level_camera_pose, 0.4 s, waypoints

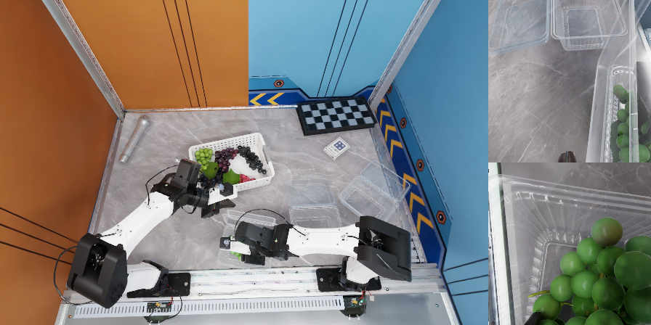R -13 934 201, -44 89 7, 6 -5 100, 44. L -52 826 322, 82 57 0, 0 0 -100, 0. Camera 976, -1 86 50, 100 1 0
R497734300456589507506495600044 L487707330582557500500500400000

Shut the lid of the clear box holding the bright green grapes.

R482736311458591498490498600039 L471707339582557498498499400000
